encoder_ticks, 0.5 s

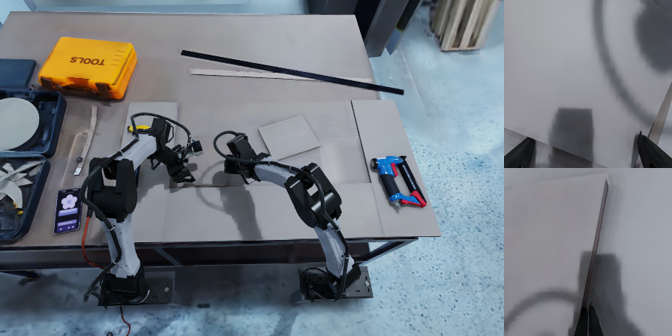R joints 37 129 86 -11 -2 38, 435 29 18, 45 39 -80, 9 -91 -39, 0. L joints -6 126 90 -50 28 61, 415 187 22, 1 -46 -89, -93 -33 16, 92. Camera -88 -24 985, 46 -3 -89, -3 -100 1
2473,3513,3028,1919,2029,2483,0,1975,3483,3075,1475,2364,2741,92

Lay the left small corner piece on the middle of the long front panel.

2492,3463,3038,1935,1991,2483,0,1950,3445,3075,1469,2434,2758,91
